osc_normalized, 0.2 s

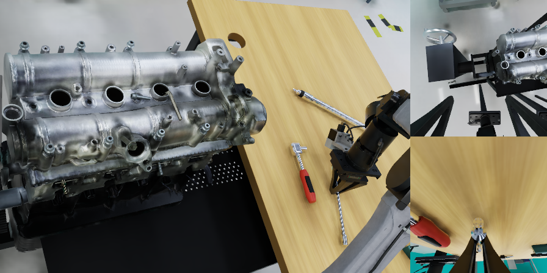R 266 -489 22, -28 3 -96, -17 -98 2, 11. L 270 274 307, 44 -2 -90, 0 -100 2, 92. Camera 1 214 740, 44 -44 -78, -22 -90 38

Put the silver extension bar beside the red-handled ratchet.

[-0.002, -0.002, 0.002, -0.003, 0.004, 0.002, 0.99, 0.000, 0.000, 0.000, 0.000, 0.000, 0.000, -1.00]
